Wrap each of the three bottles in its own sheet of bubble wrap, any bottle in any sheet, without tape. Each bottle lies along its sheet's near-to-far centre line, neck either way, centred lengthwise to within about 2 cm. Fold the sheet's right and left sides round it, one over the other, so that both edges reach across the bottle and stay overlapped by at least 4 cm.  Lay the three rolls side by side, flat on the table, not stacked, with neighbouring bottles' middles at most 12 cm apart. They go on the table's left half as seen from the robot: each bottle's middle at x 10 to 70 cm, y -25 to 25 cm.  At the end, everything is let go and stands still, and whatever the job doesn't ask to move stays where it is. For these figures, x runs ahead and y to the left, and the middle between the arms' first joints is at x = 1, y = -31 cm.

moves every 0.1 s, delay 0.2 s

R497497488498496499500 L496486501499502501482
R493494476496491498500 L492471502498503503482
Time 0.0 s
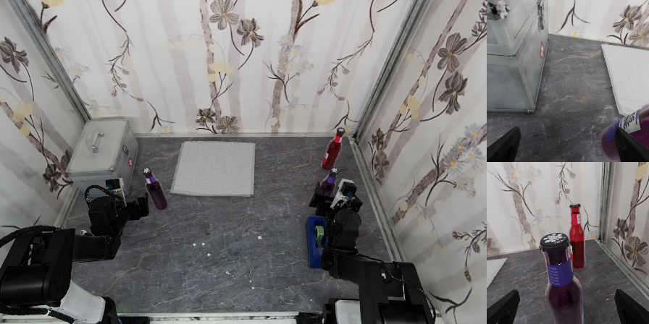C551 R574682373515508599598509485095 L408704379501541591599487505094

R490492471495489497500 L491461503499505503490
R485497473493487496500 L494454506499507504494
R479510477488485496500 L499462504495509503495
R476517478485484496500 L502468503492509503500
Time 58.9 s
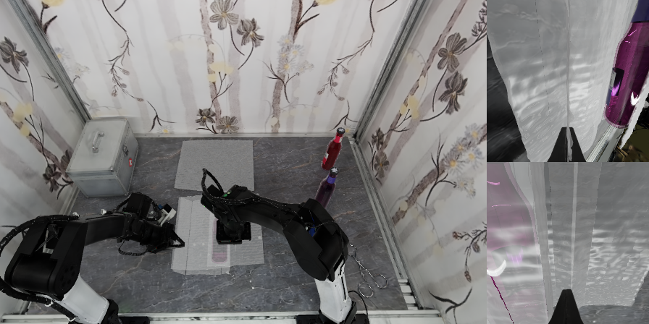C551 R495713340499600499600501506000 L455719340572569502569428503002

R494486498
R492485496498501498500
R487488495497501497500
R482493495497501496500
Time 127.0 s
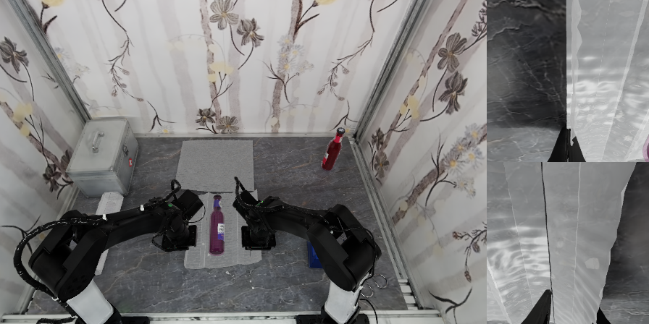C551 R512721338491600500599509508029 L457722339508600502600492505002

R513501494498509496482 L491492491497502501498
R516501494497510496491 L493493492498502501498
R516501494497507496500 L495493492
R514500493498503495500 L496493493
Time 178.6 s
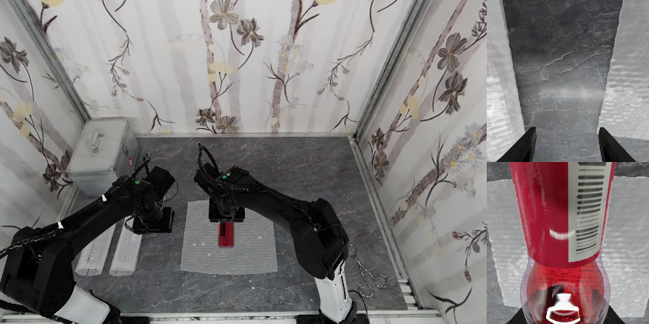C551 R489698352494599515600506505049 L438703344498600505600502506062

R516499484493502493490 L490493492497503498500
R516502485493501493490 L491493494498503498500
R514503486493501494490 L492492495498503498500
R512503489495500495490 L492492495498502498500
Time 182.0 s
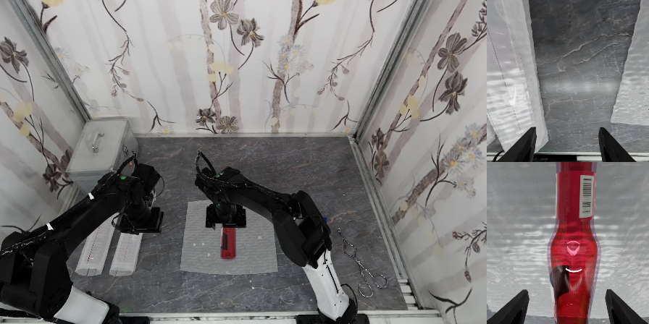C551 R489708350497600497600503503076 L431701342499600500600501502062

R538492485499500496496 L538514504
R546499488499500496500 L539514507500496500500
R546503488498500496500 L536512507501496500500
R547506494499500497495 L538513506501496500500
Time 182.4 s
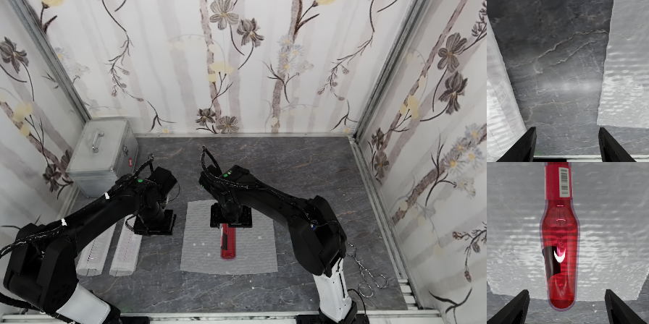C551 R495701346498600500600502504074 L441704342499600499600501500062

R543509497500498499495 L536513505501496500500
R543513496 L535513505500496500500
R531510496499497499500 L525510504500497500500
R524510498499497500495 L513506503500497500500
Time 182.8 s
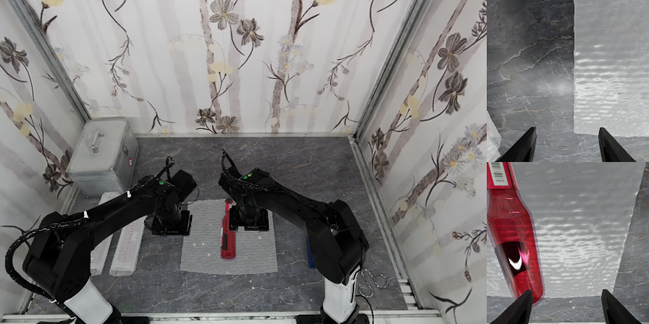C551 R508702345500600499600500501068 L453707343499600500600501501062

R521510497500497500495 L506503502
R523512495499497499500 L504503501
R522511495 L503503501
R519509496 L502503501
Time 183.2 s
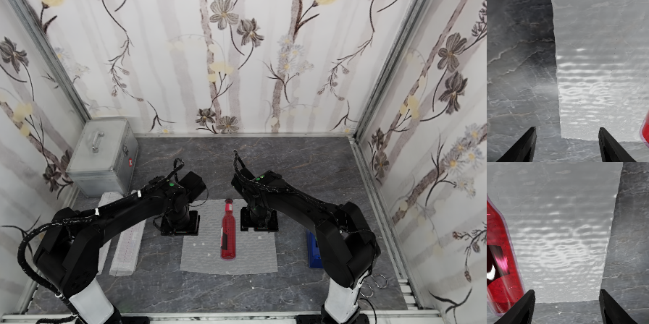C551 R515704345499600500600501502063 L457708344500600500600500502062

R517508495 L502503501
R516508494 L502503500
R516507495 L501503500
R516508494
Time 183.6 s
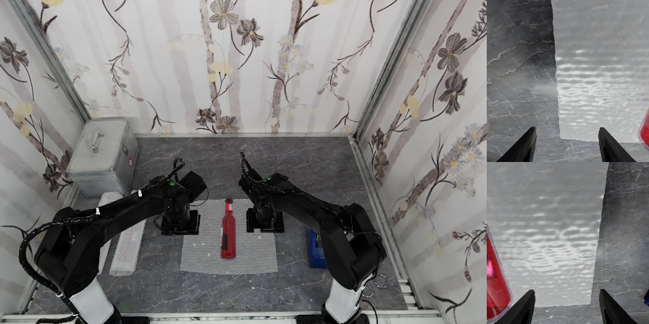C551 R519706345499600500600501502063 L457709344500600500600500503062

R515507494
R512506493
R510505493
R508505493
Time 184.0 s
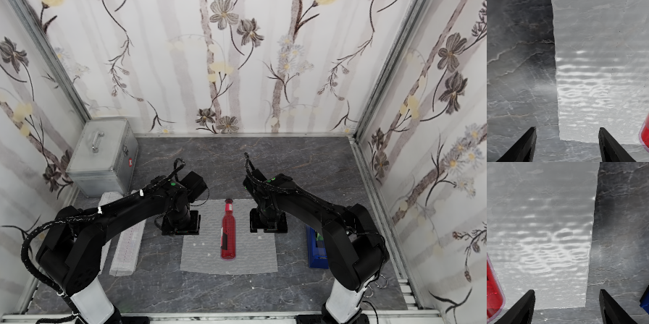C551 R522707346499600500600501503063 L457709344499600500600501504062

R509505493
R509505493
R509505492
R507504493
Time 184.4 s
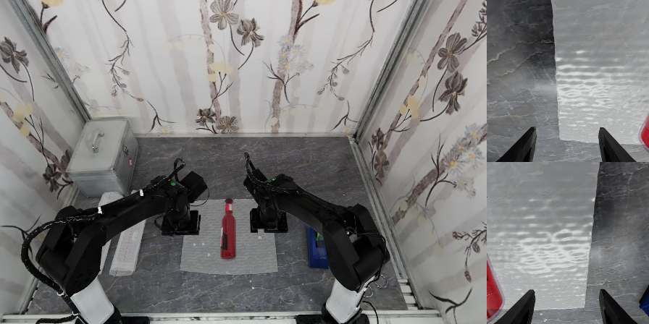C551 R522707346499600501600501503063 L457709344499600500600501503062

R504502496
R501500498
hold
hold
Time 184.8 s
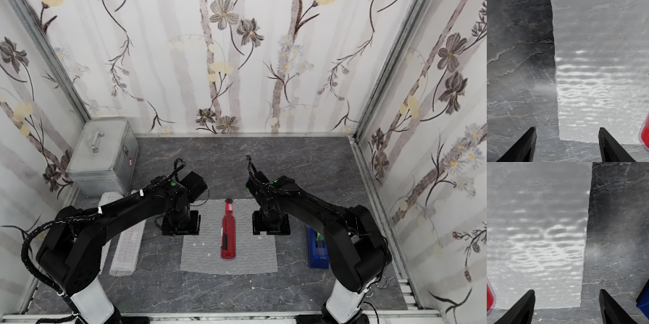C551 R524708344500600499600500504063 L457709344499600500600501503062

hold
R501515499499500502500 L503514500500500498500
R501530499499500504500 L507529500500500496500
R500537500499500505500 L507538499499500495500
R495535503500500505500 L505539497499500497500
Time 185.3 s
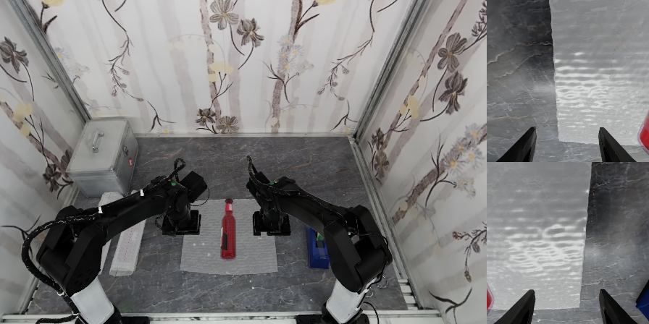C551 R525710344500600499600500504063 L458710345500600501600500503062

R490531507501500505500 L504533499500500497500
R490528507501500504500 L504524501501499497500
R492524505500500503500 L502519500
R493516504 L501512499
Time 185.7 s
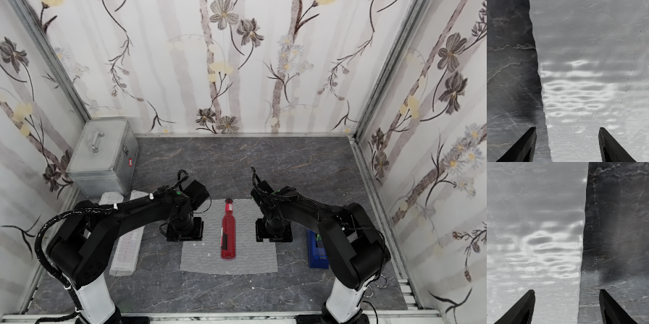C551 R526719343499600499600501503063 L459721345502600500600498503062

R494514502 L499510497
R495513500498500501493 L498510495499499500494
R496513499498500501493 L497509494498500501494
R497513499498500500491 L497509494498500501491
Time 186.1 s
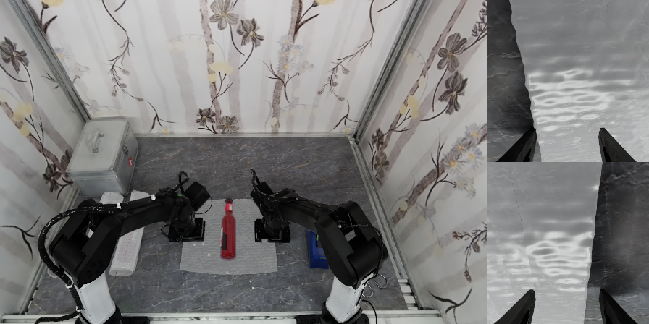C551 R525721344496600500600504503062 L460723346504600501600496503061

R498513498498500499495 L497509493498500501494
R498512498498500499493 L497509493498500501492
R499510498 L497509493498500501495
R498508497498500494493 L499508493498500506493
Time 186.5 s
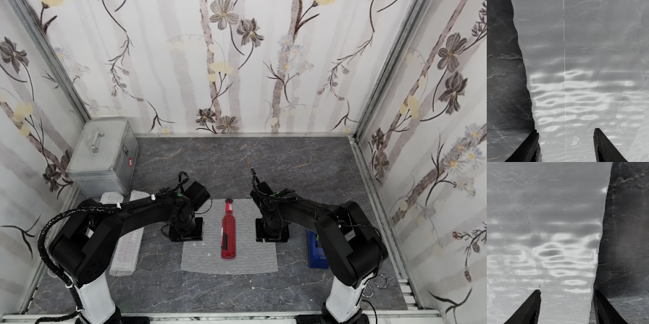C551 R524721345494600501600506504051 L461723346505600501600495503051

R497507498498500489495 L500507493498500511495
R495507498498500485494 L501506494497500515493
R493507498498500483500 L499506494497499518495
R495508497498501487500 L495507494497499515500
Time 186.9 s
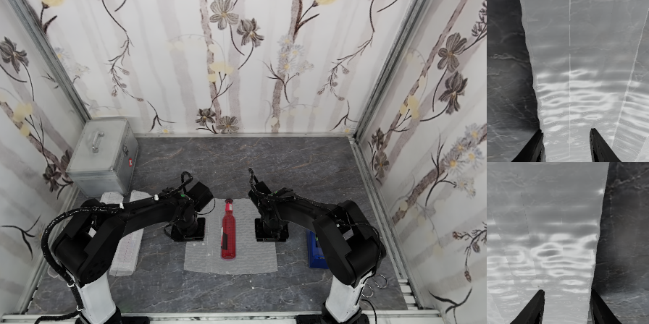C551 R524720345499600500600501504044 L463723346502600502600498503043

R497508497498502491500 L491507493497498511500
R501509496498506498507 L488507494497502504507
R503508495498510503507 L487507494497507499507
R501509494498513507505 L489508495497511496505
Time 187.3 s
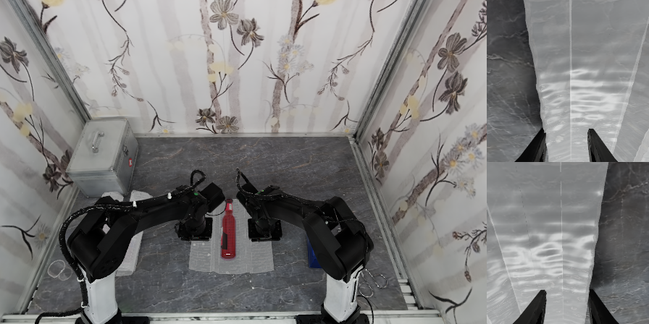C551 R521720345509600501600491505042 L465722346493600502600507502041

R497510493498514510500 L493509494497514493500
R495510495498506510496 L494508493496505493496
R494509497498496509495 L495508491496496494500
R495507498497488508489 L494506489496488495489
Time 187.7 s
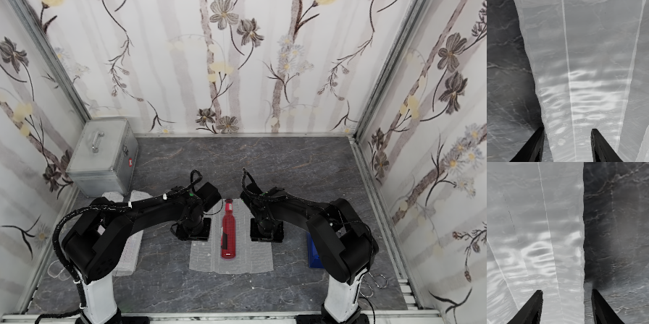C551 R522720344503600501600497496047 L465723347499600503600501495046

R497505499497482507492 L492504489497483495492
R498503498498481505486 L491502489497482497486
R497502497498482503490 L492501490496482499490
R499501496498493502477 L490500491496493501477
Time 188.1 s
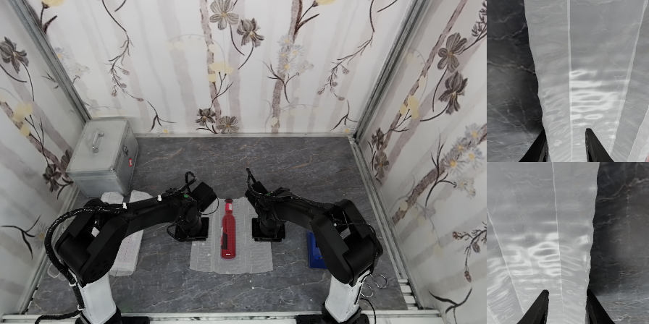C551 R521720345495600500600505504035 L466723346507600503600493503034

R501500495498504501482 L487499492497504502482
R505499495498509500482 L483499492497508503482
R509500495498510499492 L481499493497509503491
R509500495498507499500 L483499493497505503500
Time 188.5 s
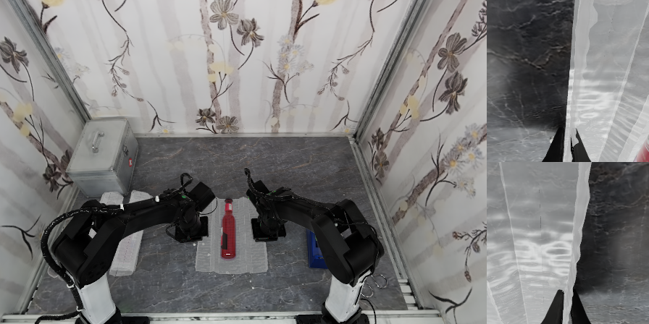C551 R520720345492600500599508511006 L466722346509600503599491509006

R506499495498503499500 L484499494498503503500
R505496495 L485496493498502503500
R505493495 L486493493498502503500
R505493495 L486493492498502503498
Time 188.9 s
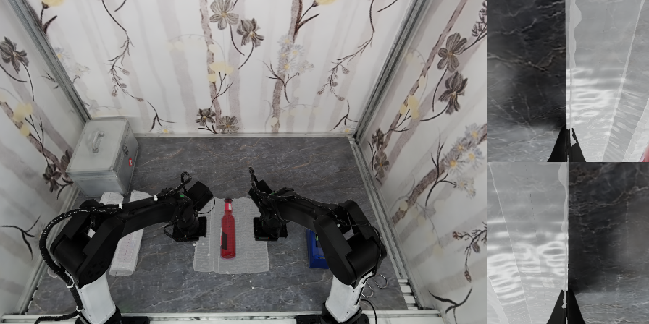C551 R522720345492600500600508505002 L465722346509600502599491505002

R504494496 L487493492498502503498
R503495496 L489493492498501502498
R502495496 L490493492498501502498
R502495496 L490493492
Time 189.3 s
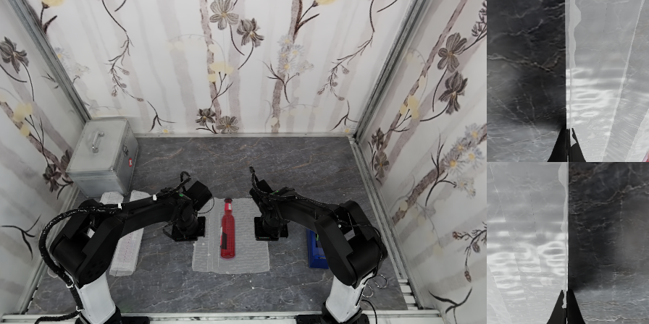C551 R522720345492600500600508505002 L464722346508600502600492504002

R502495496 L490493492
R502496496 L491494493
R501497497 L494497494
R500498498 L497500496
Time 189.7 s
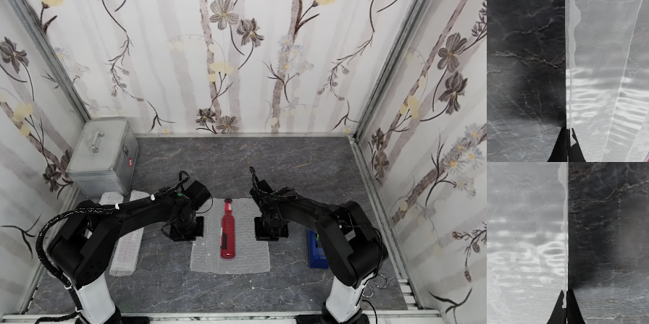C551 R523719345493600500600507505002 L462721345507600502600493504002

L499501496
L500501497
L500501497
L500501498
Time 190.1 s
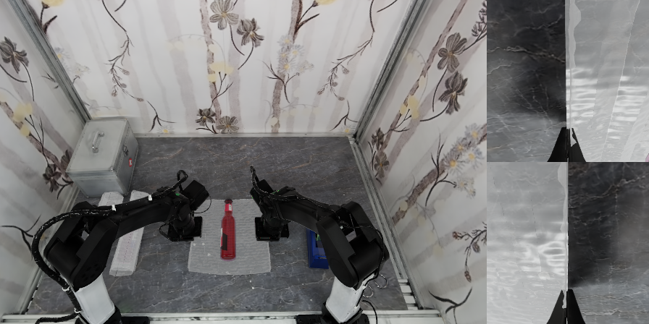C551 R523718344493600499600507505002 L461720345506600501600494504002

L500501498
L501501498
hold
hold
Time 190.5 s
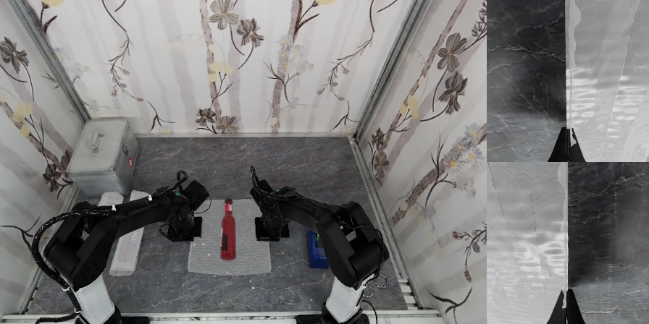C551 R523718344493600499600507505002 L461720345506600501600494504002

hold
hold
hold
hold
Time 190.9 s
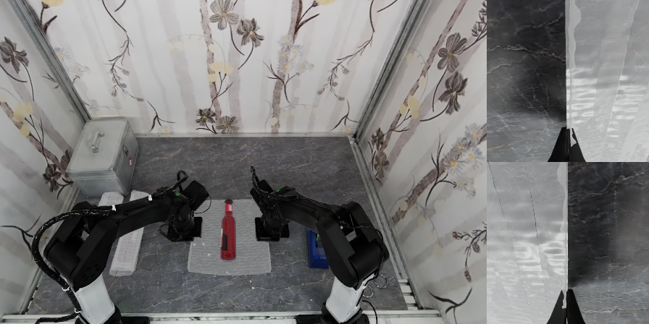C551 R523718344493600499600507505002 L461720345506600501600494504002

hold
hold
hold
hold
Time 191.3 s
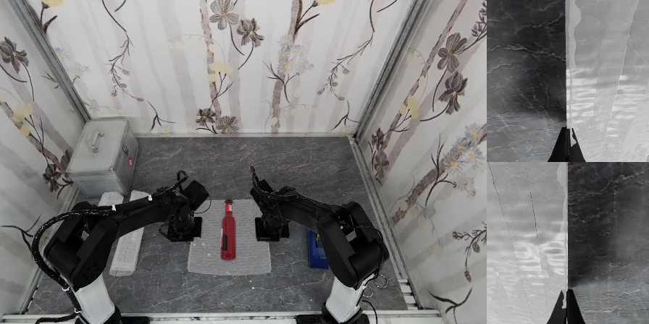C551 R523718344493600499600507504002 L461720345506600501600494504002

R493487502501500498499 L500501499500500495498
R486473502501500496499 L500502499500500489498
R482466501501501494499 L501501499500501486498
R477465501501501495499 L504498500500501484498
R477469500501502495499 L508496501501501483498
R478473501501502495499 L508496501501501483498
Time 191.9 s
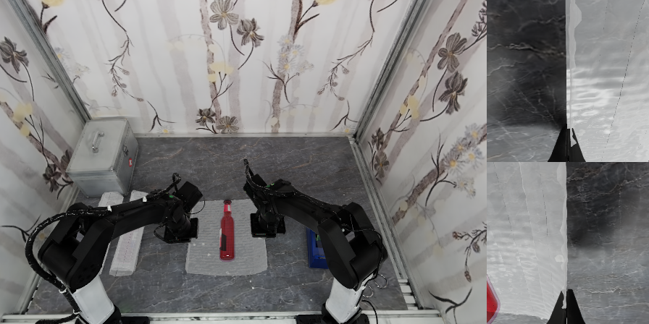C551 R519710344495600497600505505002 L459722344513599500599487504002

R473480501501502495499 L508495501501501481498
R469485502501502495499 L508495501501501481498
R468490502501502495499 L509495501501501481498
R465498502501502496499 L509495501501501481498
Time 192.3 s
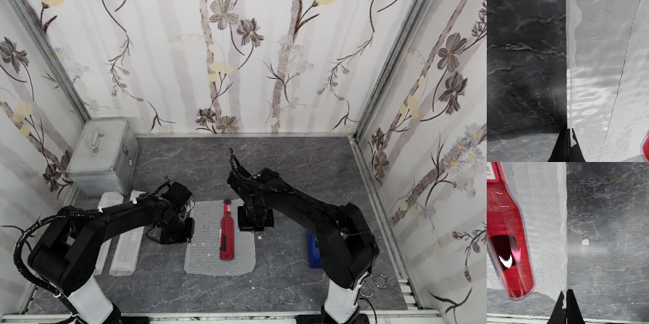C551 R509699343496600497600504505002 L459722344528596500596472504002

R463506502501502496499 L509494501501500480498
R466510502501502496499 L509494501501500481498
R467519503501502497499 L509494501502500480498
R468525503501502497499 L508493502502500478498
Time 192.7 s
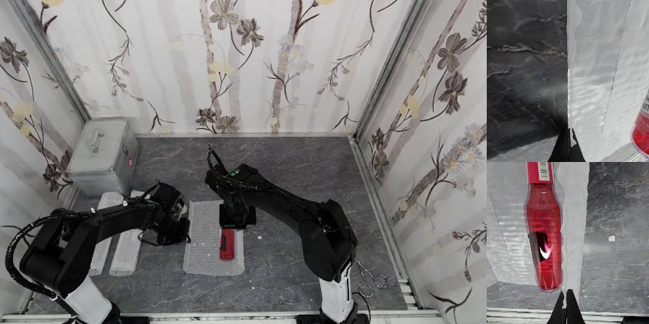C551 R496696343498600497600503506002 L459722344543590501590457504002

R476523503502502497499 L508493502501500482498
R484518504502502498523 L508493502501500480498
R492511504502502499523 L508493503501500478498
R490506505503501500539 L508494503501500482498
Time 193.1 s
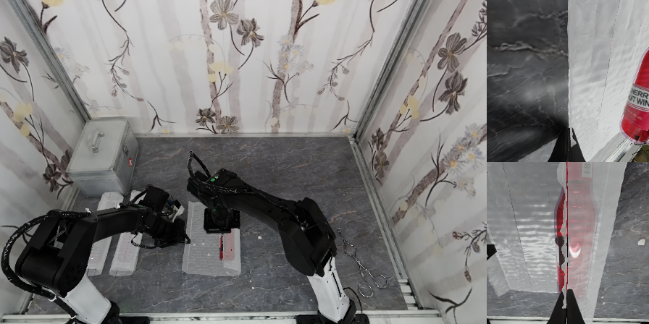C551 R487702342500600497600500505005 L459722344558581501581442504002

R487506505502499499523 L508494505501500487498
R475509504502498499512 L508495506501499493498
R465512502501497498500 L507496507501499495498
R469516497501496497500 L506497507501498496498
